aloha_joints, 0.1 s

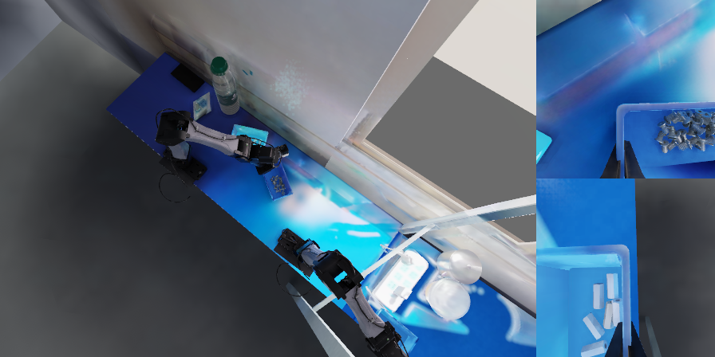R joints -107 102 75 -34 -10 -9, -91 -736 98, 5 -50 -87, -99 6 -9, 3. L joints -61 94 58 -30 -5 -29, 197 -4 56, 29 -30 -91, -54 -84 11, 3. Camera -108 -222 1348, 19 14 -97, 60 -80 0
[-1.066, 1.643, 1.013, -0.518, -0.093, -0.505, 0.03, -1.866, 1.780, 1.308, -0.600, -0.183, -0.166, 0.03]

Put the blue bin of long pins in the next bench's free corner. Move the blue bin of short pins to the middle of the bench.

[-1.066, 1.645, 1.027, -0.463, -0.118, -0.504, 0.00, -1.865, 1.814, 1.279, -0.565, -0.205, -0.181, 0.00]
